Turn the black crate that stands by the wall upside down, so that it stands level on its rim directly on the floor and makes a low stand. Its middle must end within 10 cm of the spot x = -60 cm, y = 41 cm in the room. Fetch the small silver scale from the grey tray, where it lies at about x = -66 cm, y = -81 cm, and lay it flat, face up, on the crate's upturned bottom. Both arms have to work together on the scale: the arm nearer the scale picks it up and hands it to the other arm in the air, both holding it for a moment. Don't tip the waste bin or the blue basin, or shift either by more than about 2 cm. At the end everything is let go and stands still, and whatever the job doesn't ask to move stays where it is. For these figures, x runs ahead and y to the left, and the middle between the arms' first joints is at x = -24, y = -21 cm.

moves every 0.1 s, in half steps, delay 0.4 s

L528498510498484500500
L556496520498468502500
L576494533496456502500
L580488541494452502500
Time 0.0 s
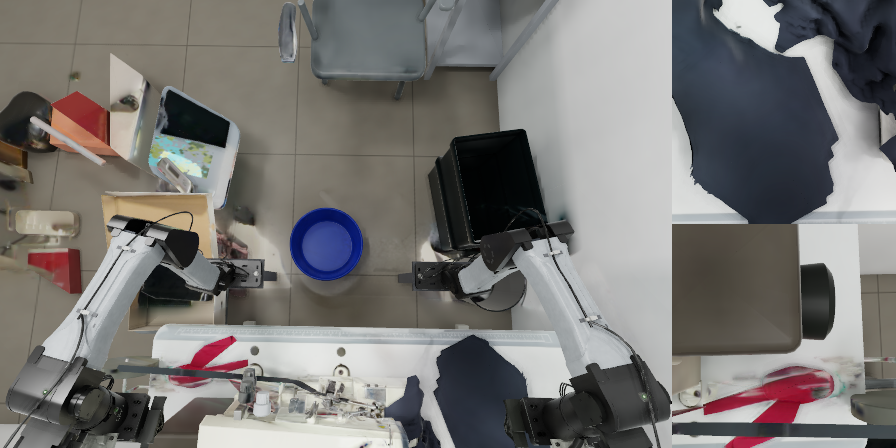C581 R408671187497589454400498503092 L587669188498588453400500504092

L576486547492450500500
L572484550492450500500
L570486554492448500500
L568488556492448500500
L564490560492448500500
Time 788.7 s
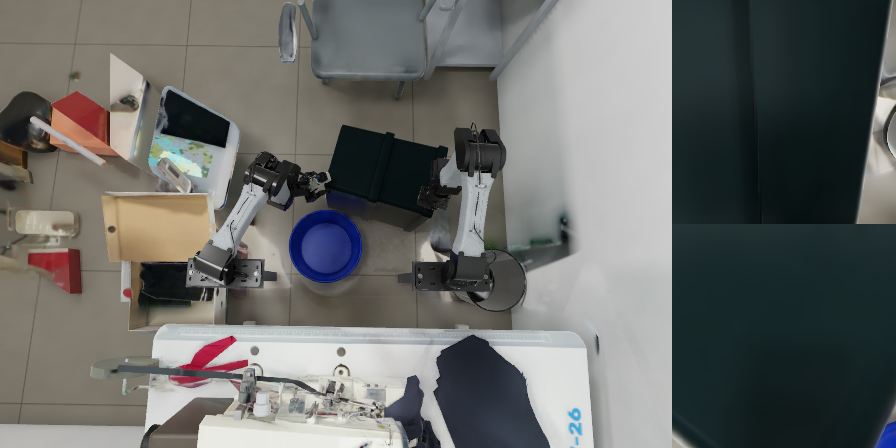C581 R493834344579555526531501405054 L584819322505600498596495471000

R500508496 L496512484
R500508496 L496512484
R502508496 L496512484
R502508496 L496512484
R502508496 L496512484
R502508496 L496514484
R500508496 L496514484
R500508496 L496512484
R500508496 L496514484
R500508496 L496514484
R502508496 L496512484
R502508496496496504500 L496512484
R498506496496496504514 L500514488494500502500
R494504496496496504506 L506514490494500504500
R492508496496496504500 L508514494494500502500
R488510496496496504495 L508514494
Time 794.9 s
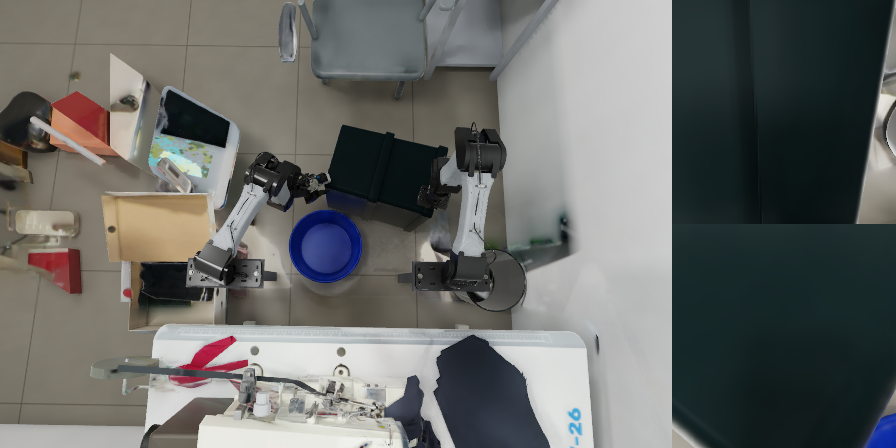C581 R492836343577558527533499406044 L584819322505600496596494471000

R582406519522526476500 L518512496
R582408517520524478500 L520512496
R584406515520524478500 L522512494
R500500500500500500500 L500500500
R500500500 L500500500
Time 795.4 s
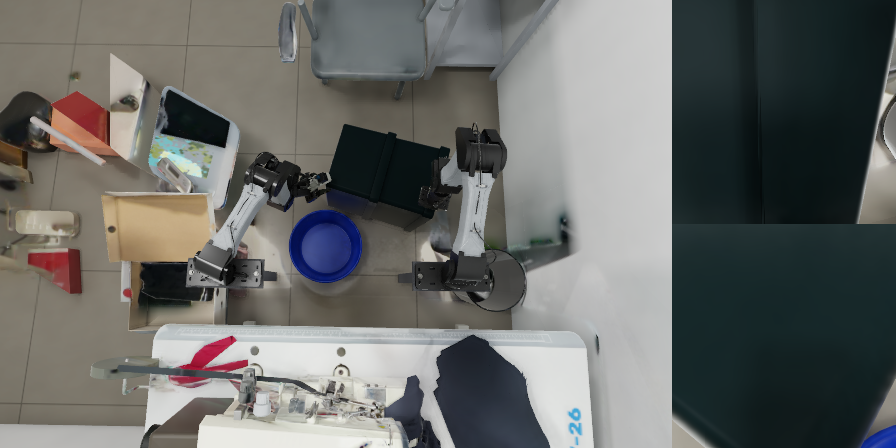C581 R493833344579555527531502405044 L584819322506600496595494471000

R504496502 L492502502
R506494502 L494502502
R504494502502502498514 L494496502
R500492500502502498512 L494490502
R496496500500500500511 L490488502
R492498500498498502505 L488486498
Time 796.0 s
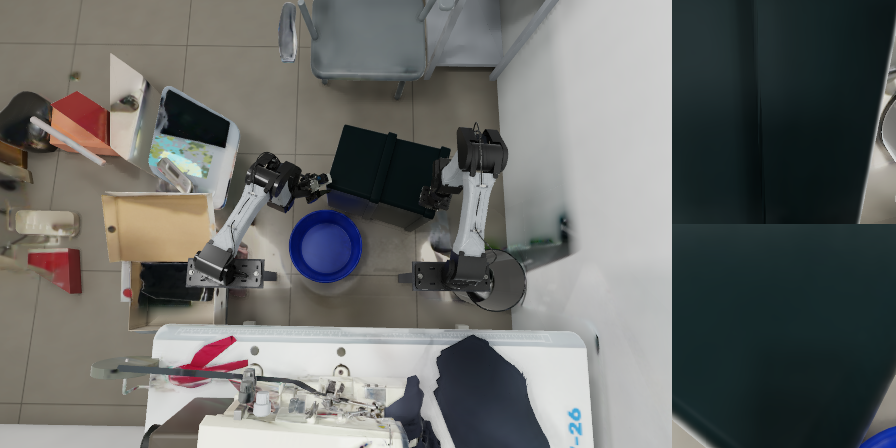C581 R494833343579554528531502405044 L585820322506600496595493471000

R490500498496498502500 L484486496
R488506498494498504500 L484486498498502504500
R486508502494496506500 L484486500498500508500
R488504506496496504500 L488486502500500508500
R490500510 L488486506502500508500
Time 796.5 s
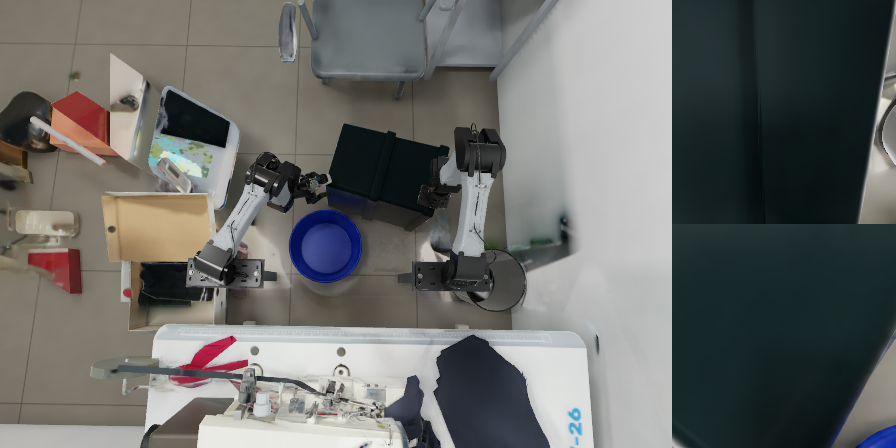C581 R494833343580554527531502405061 L584819323507600497595493471000

R490498510 L492486506
R492498510 L492486504
R492498510 L492486504
R494498510 L494486504
R494498510 L494486506
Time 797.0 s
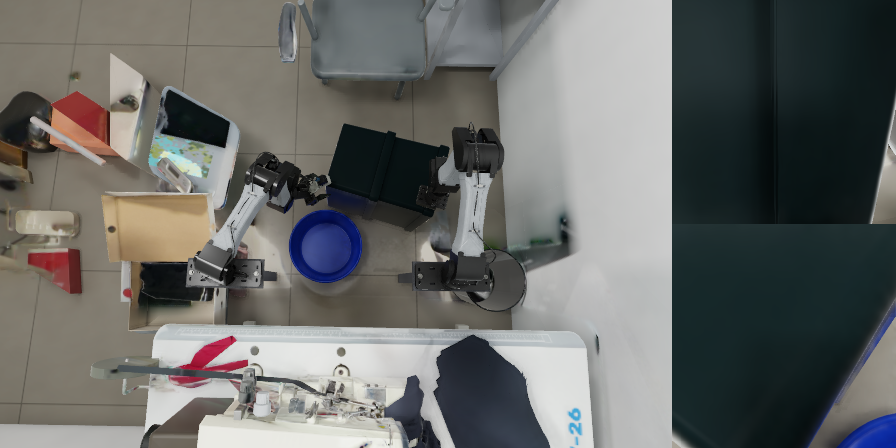C581 R493834341579556525531500405061 L583819322506600496595493471000

R498496508 L498488510
R498496508 L500492510
R500496506 L502496504
hold
hold
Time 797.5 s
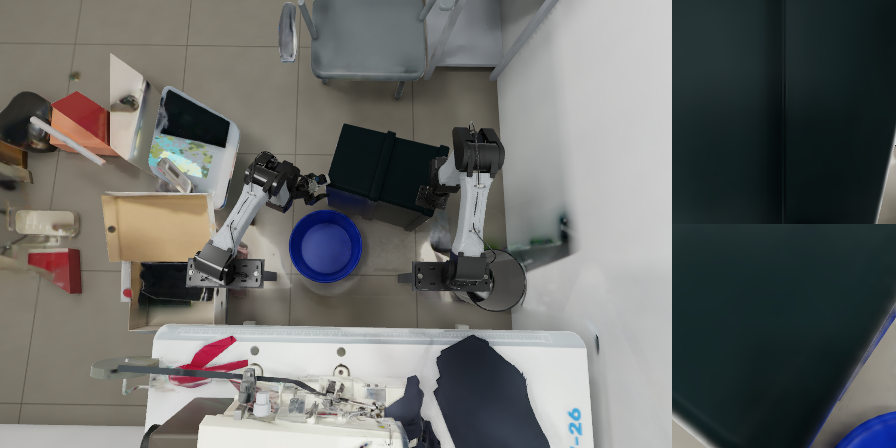C581 R492835342578557525531499405061 L582818322504600496595495471000

R498504498
R498502498
hold
R500506500498500502500 L502504496498498498500
R502508504496498502500 L502508492
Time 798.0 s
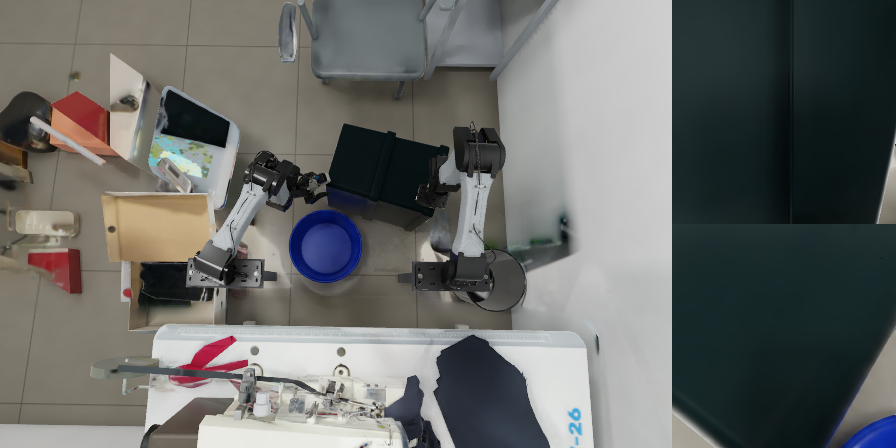C581 R492834343578557526532500405061 L582817323503600497595496470000

R504510510 L502512494
R506508516 L504516492
R506506514 L504518492498498498500
R502508502 L504518490
R500512496498500500495 L504520490498498496500
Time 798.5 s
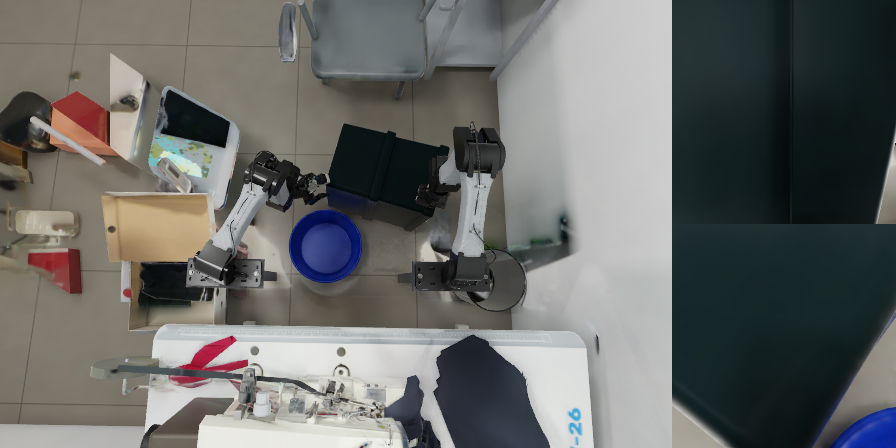C581 R491835342577559525533498405061 L582817323503600497595496471000

R498512494498500500495 L506522490
R498510494500500500495 L508524488
R498510494500500500495 L510524488498498494500
R498510494500500500495 L508526486498498494500
R498510492498500500495 L508528484496498494500
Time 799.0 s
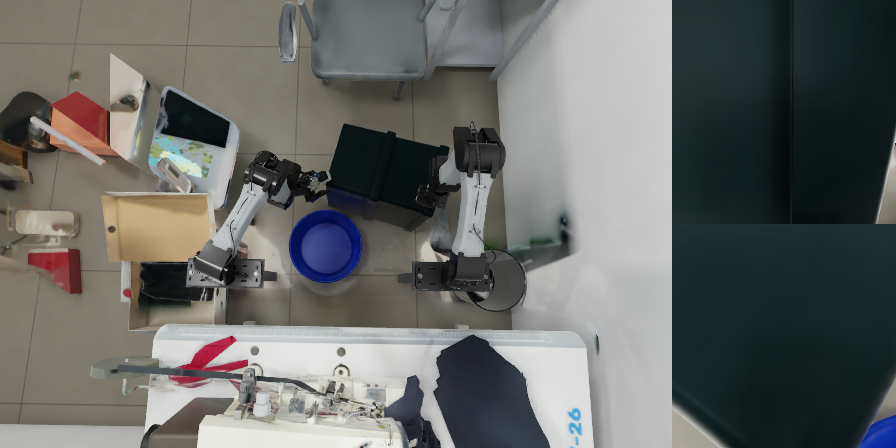C581 R492835345577558526533499406058 L582817323503600497596496471000

R496512488498500500495 L508526482496498494500
R496512488498500502495 L508526482496498496500
R496510490498500502495 L508524484
R498504494498500500495 L506524484
R500502496500500500495 L504518484
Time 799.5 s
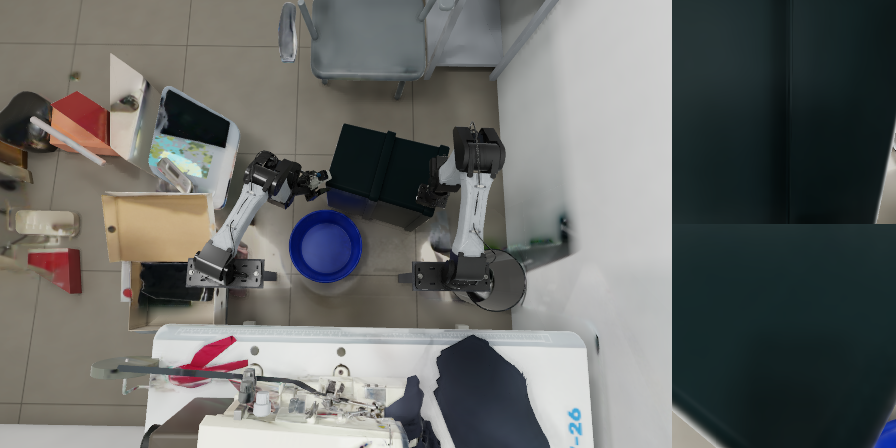C581 R492834346577558527533500406050 L582818324504600498596496471000

R500502496500500500495 L504514490
R500502498500500500495 L504514490
R500502498498500500495 L504514490
R502500500500500500495 L504514490
R502500500500500500495 L504514490
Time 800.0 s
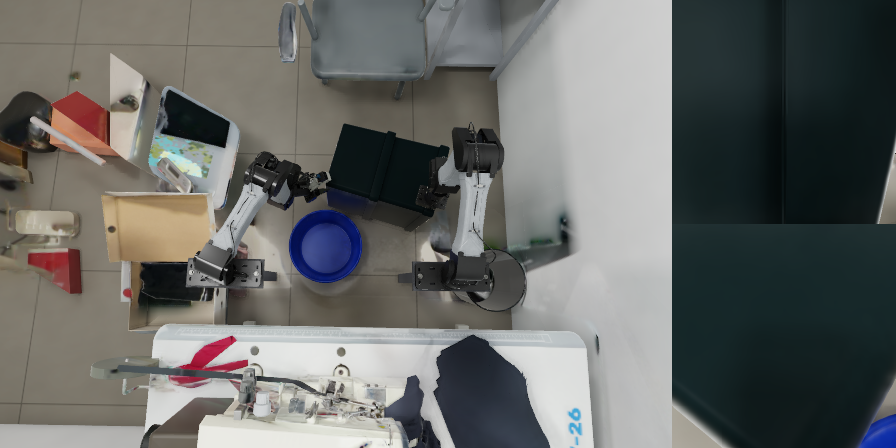C581 R492836344577558526533499406041 L582819323505600497596495471000

R502498500500500500495 L504514490
R502498502500500500495 L504514490
R500498502500500500495 L504514490
R500498504500500500495 L504514490
R502498504500500500495 L504514490
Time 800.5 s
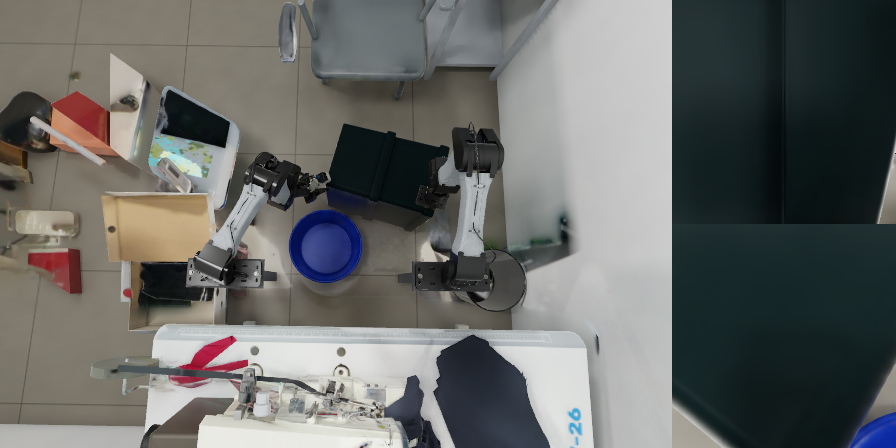C581 R492836344577558526533499406032 L582819323505600497596495471000

R502498504502500500495 L504514490
R502498504502500500495 L504514490
R502496506502500500495 L504514490
R502496506502500500495 L504514490
R502496506502500500495 L504514490
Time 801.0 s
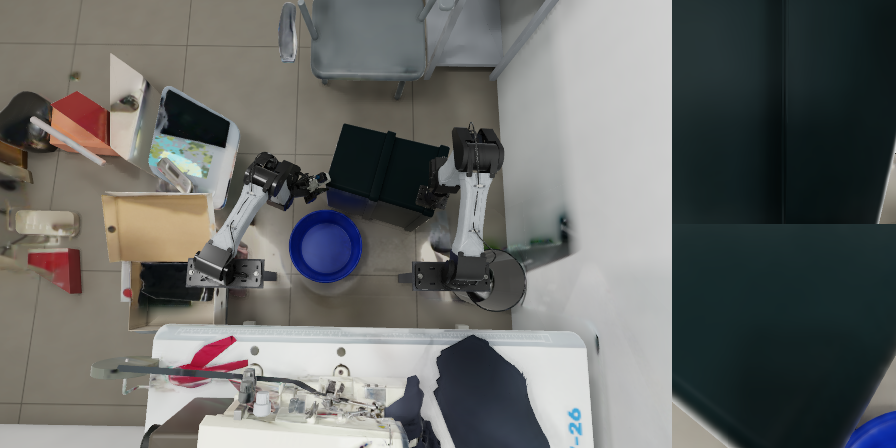C581 R491836344577558526533498406028 L582819323505600497596495471000

R502496508502500500508 L504514490
R502496508 L504514490
R502496506502500500536 L504514490
R502496506502500500536 L504514490
R502498502500500500519 L504514490
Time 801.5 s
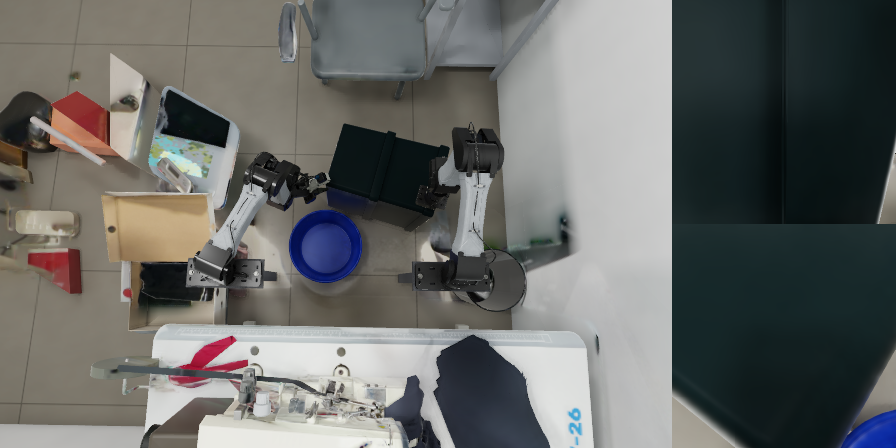C581 R491836343577558526533498406026 L582819323505600497596495471000

R502498500 L504514490
L504514490
L504514490
L504514490
L504514490
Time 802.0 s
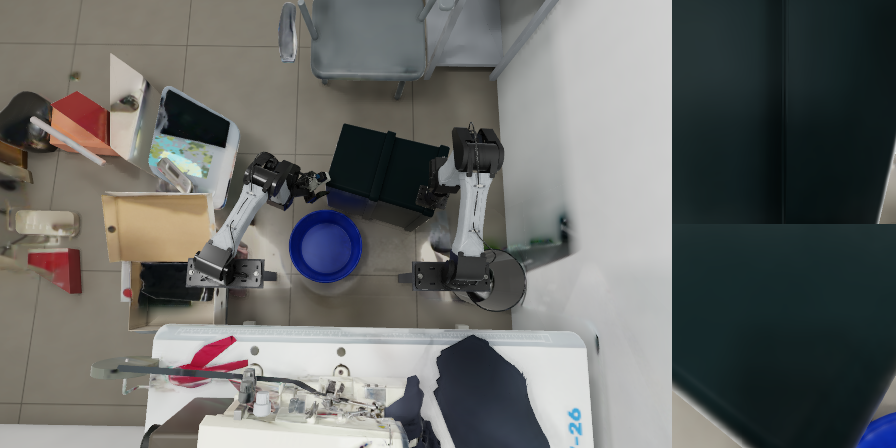C581 R491836344577558527534499406061 L582819323505600497596495471000

R506496502 L504514490
R510494504 L504514490
R512492506 L504514490
R516490508 L504514490
R514490508 L504514490
R512490510 L504514490
R510490510502500500495 L504514490
R508490510502498500495 L504514490
R508490510502498498495 L504514490
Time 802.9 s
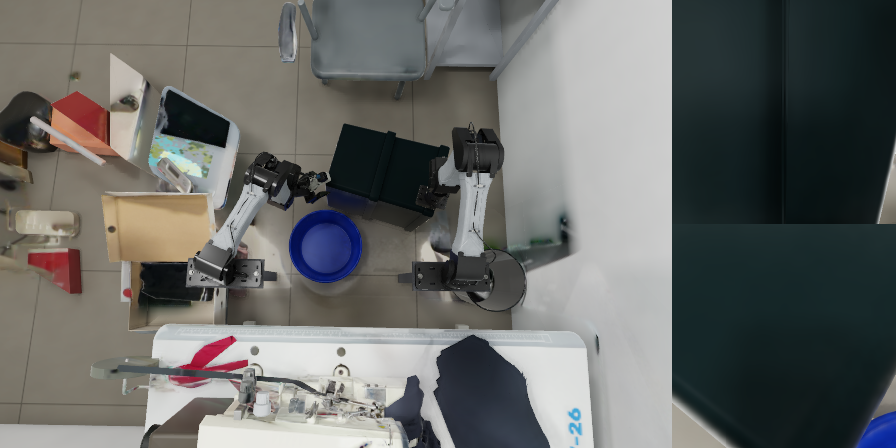C581 R492837344577559526533498406061 L582819323505600497596495471000

R508490510502500498495 L504514490
R508488510502500498495 L504514490
R506490510502500498495 L504514490
R506490508502500498495 L504514490
R504492508502500500495 L504514490
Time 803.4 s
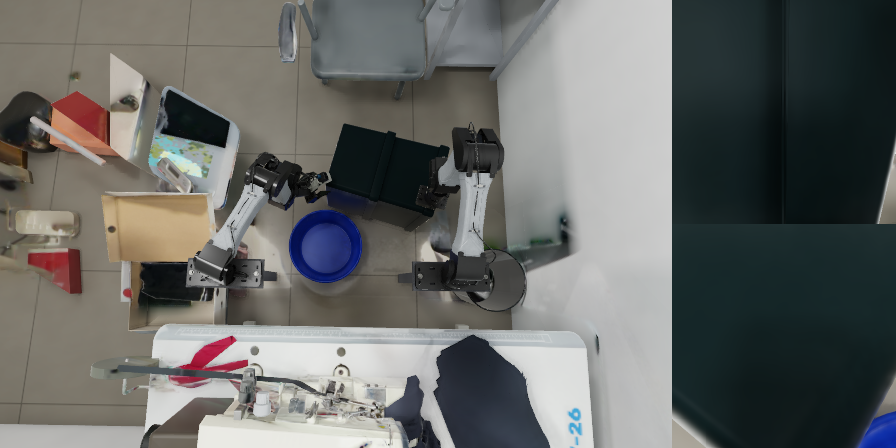C581 R492837344576559526533498406055 L582819323505600497596495471000

R502494506502500500495 L504514490
R502496502502500500495 L504514490
R500498502502500500495 L504514490
R500498504502500500495 L504514490
R500498504502500500495 L504514490
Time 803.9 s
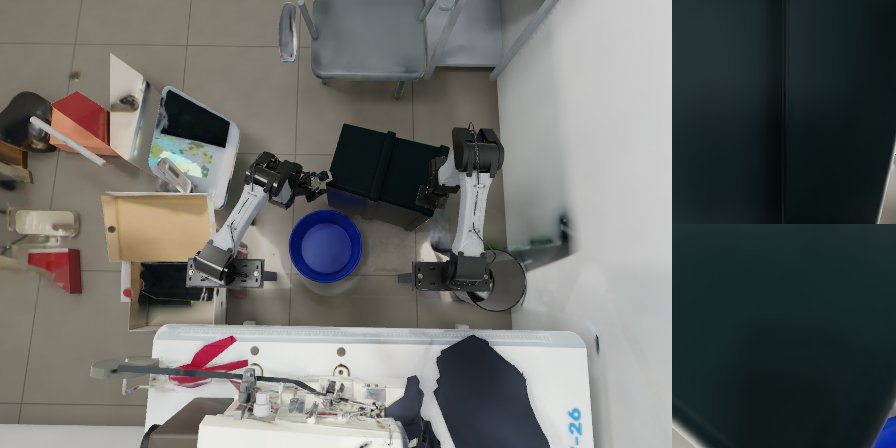C581 R493836345577559526533498406046 L582819323505600497596495471000

R500498504502500500508 L504514490
R500498504 L504514490
R500498504 L504514490
R500498504 L504514490
R500498504 L504514490
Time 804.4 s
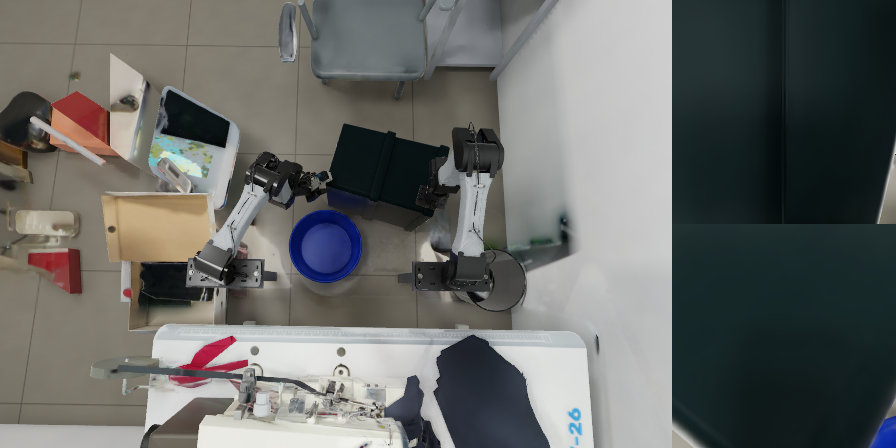C581 R493836345577559526533498406044 L582819323505600497596495471000

R500498504 L504514490
L504514490
L504514490
L504514490
L504514490
L504514490
L504514490
L504514490
L504514490
L504514490
L504514490
L504514490
L504514490
L504514490
R514484504504504494500 L508514492
R528468508508510490500 L510514494
R542452510510516484500 L510514494
R556436514514520480500 L510514494
R568420518518526474500 L510514494
R580404519522530470500 L510514496
R582404515520530470500 L510514494
R584406509518530472500 L508514494
R584410503514530476500 L508512492496500496500
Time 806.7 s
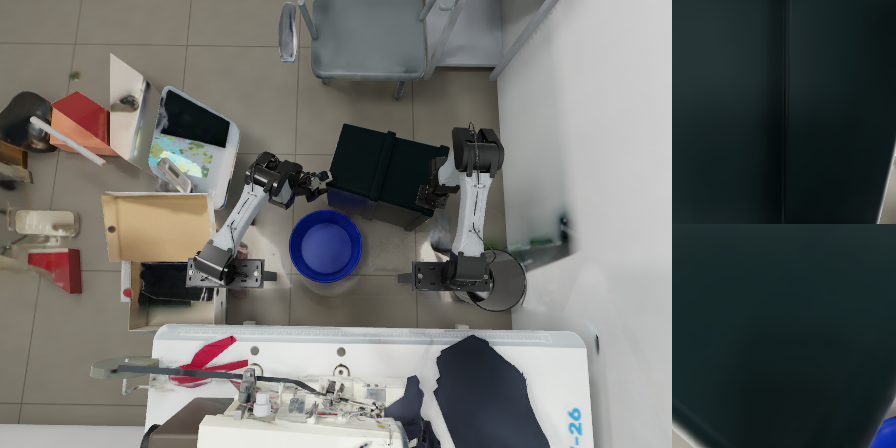C581 R493836345577558526533499406043 L582819323505600497596495472000

R584412499512528478500 L506512492
R584412495512528478500 L508510494
R582412493512526478500 L510508494
R586412491510528478500 L514508494
R588412489510528478500 L518508492
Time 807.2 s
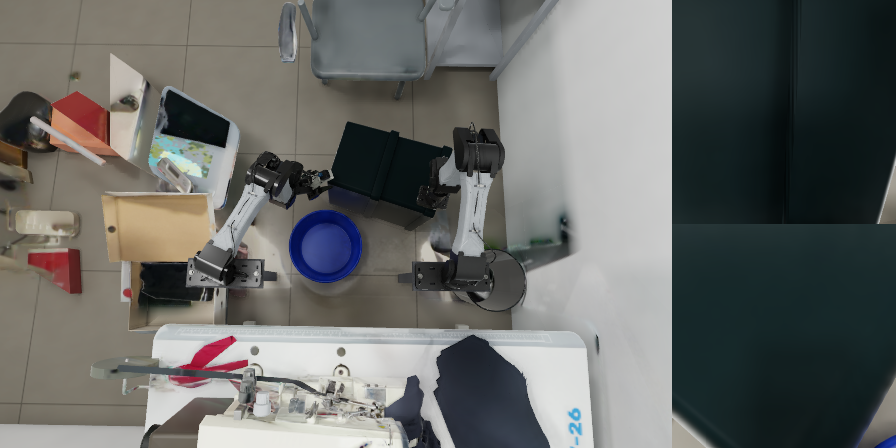C581 R495833347578555528532503405043 L584820322506600496596493472000

R588414487510528476500 L518508492498502498500
R588416487508528476500 L518508492
R588418485508528478500 L518508492
R588418485508528478500 L520508490
R590418483506526478500 L522508490500500496500
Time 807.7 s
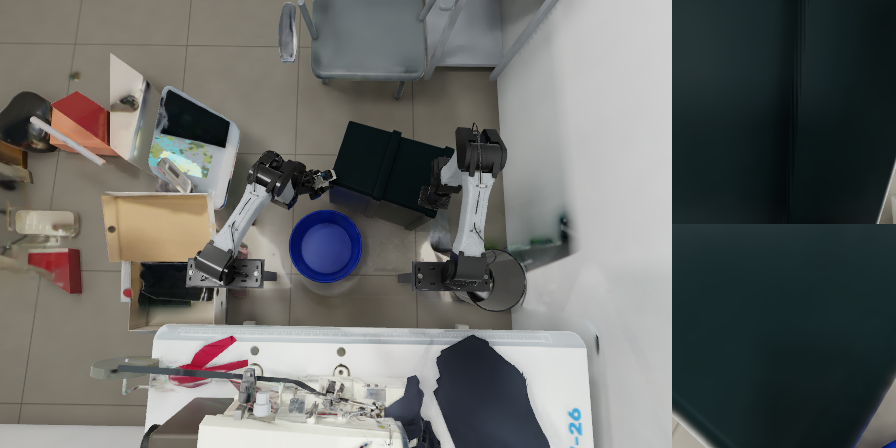C581 R497831347577556530533506406043 L585819322507600495596492472000

R588420481506526480500 L522508490
R586422481506526480500 L522508488
R586424479506526480500 L522508488
R584426479506526480500 L522508488500500494500
R584428479504524480500 L522508488
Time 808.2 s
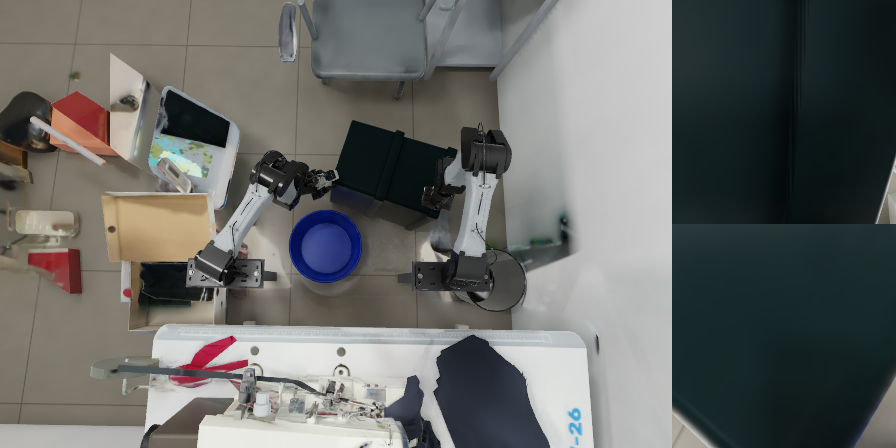C581 R499828346577556531533507406043 L588819321507600495596492472000

R582430477504524482500 L522510488
R582432475504524482500 L522510488
R582434475504524482500 L524510488
R580436475502522482500 L524510488
R578438473502522484500 L522510488
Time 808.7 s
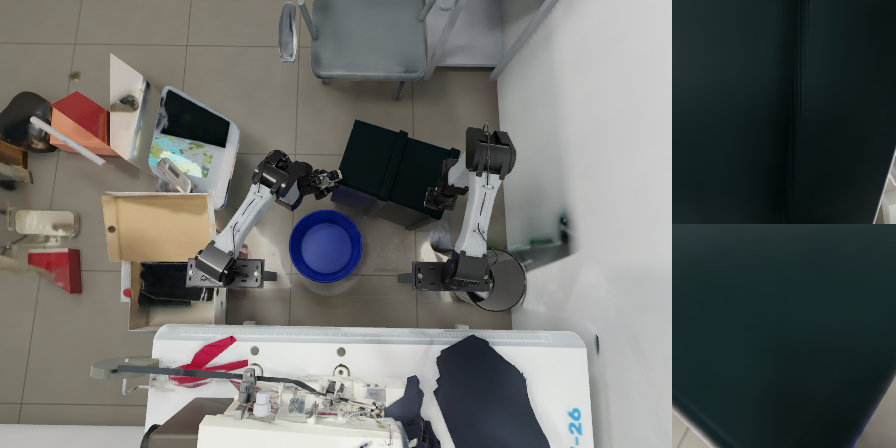C581 R502826346576556532533509406043 L591819321507600495596491472000

R500500500500500500500 L500500500500500500500
R500500500500500500500 L500500500
L490500504
R504498496500506496500 L490500502
R516498482498512494500 L492498496
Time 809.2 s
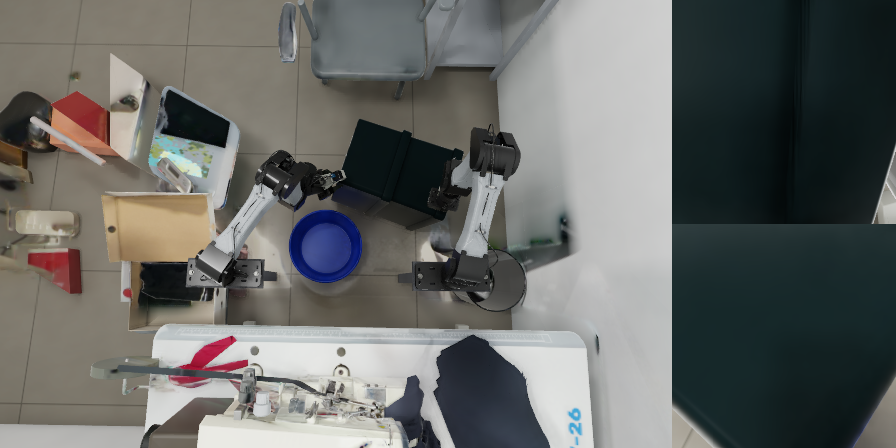C581 R505823346576556533533510406043 L593819320508600495596491472000

R504510474494510498508 L496502486
R498518470492508500500 L496502486
R496518470492506500500 L496502486
R496518472492506500508 L496502486
R496518472490506500500 L496502486
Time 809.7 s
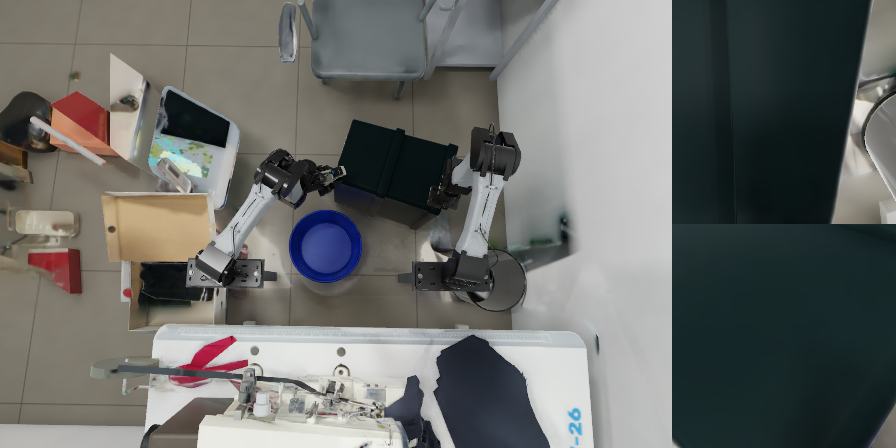C581 R505821350575555537536514408042 L593819322507600497596492472000

R494520472490506500500 L496502488
R494520476492504502508 L498502488
R492520480494502502500 L498502490
R490518482494500504500 L498502490
R490518484494500504508 L498502490
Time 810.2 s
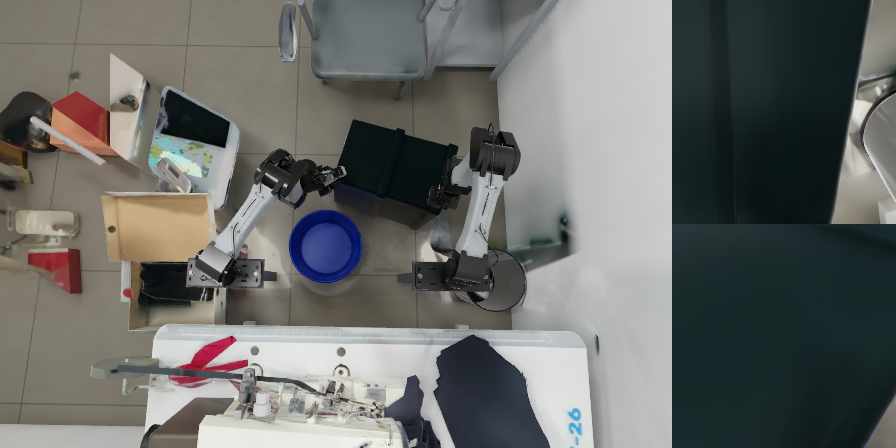C581 R505821349576554536534513407039 L593819322508600497596492472000

R490518486 L498502490
R492514486 L498502492
R492512488498500502508 L498502494
R494512490 L498502496
R496508494 L498502496
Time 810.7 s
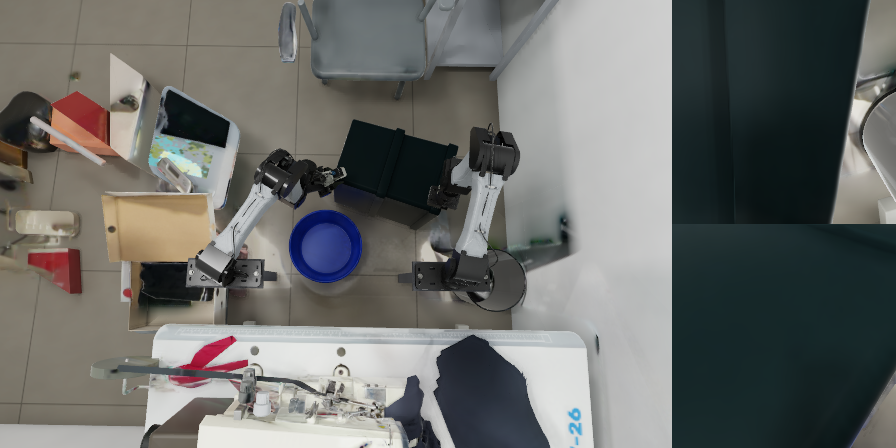C581 R505821348577554534533511406036 L593819322508600496596491472000

R498502500500500500508 L498502496
R502498502 L498502494
R502496502 L498502494
R502496502502500500508 L498502494
R502496502 L498502496
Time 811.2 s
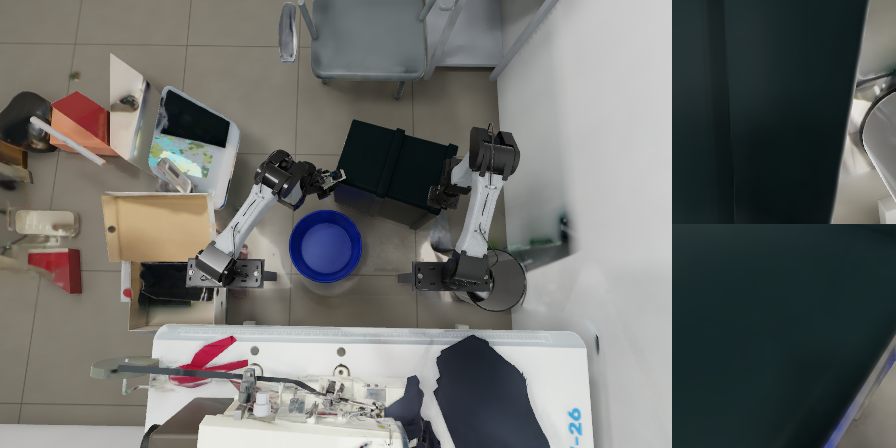C581 R504823346576556532533510406034 L593819322508600496596491472000

R502498502 L498502496
R502496504500498500508 L498502496
R502496504 L498502494
R502496504 L498502494
R502496504502498500508 L498502496
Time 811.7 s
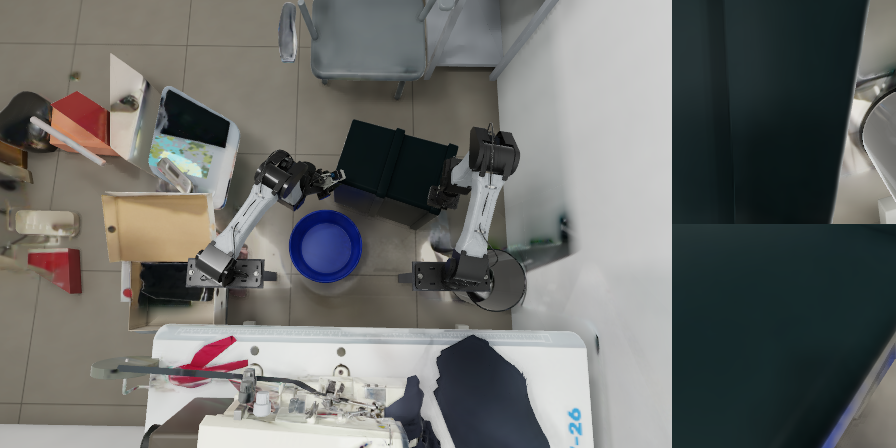C581 R504824346576556532533510406031 L593819322508600496596491472000

R502496504 L498502496
R500498504 L498502494
R500498504500498500508 L498502494
R500498504 L498502496
R500498504 L498502496
